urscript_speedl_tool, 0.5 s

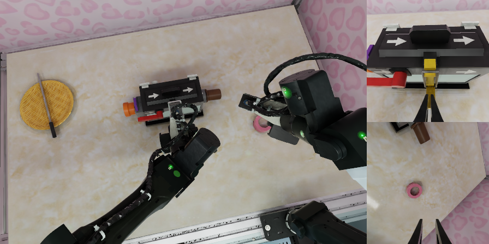R 227 543 183, -2 88 48, 32 -44 84, 17. L -19 658 190, -15 58 80, 98 0 18, 3. Camera 767, 0 96 28, 100 0 0

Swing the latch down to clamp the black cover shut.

speedl(in_tool([0.000, 0.000, 0.000, 0.00, 0.00, 0.00]), a=5) # right
rq_move(212) # right
speedl(in_tool([-0.023, -0.001, 0.025, 0.00, 0.00, 0.00]), a=5) # left
rq_move(246) # left
